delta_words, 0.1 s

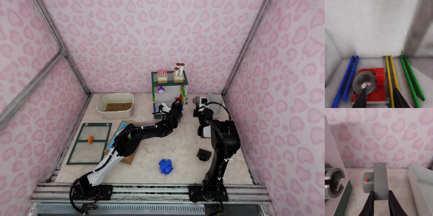R 255 747 660, -3 10 99, 100 1 3, 21. L 109 719 655, 24 0 97, 0 -100 0, 39. Camera 880, 0 77 64, 100 0 0

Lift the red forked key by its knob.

R right 37 up 24 away 7 tipnear 13 cw 3 tipright 2 close 21 L left 5 up 2 away 27 tipnear 1 tipleft 1 close 3
